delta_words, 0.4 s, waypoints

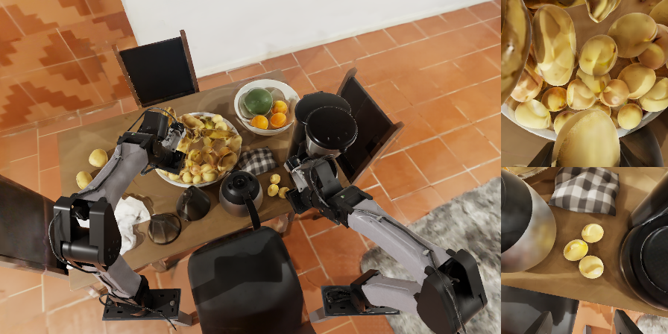R 132 805 388, -32 80 51, 85 1 53, 53. L -237 813 491, 14 93 34, 94 -2 -34, 48. Camera 934, 0 86 51, 100 0 0

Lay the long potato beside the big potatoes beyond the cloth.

R left 4 up 22 away 3 tipaway 2 cw 1 tipleft 1 open 1 L left 55 up 13 near 19 tipaway 3 ccw 8 close 44
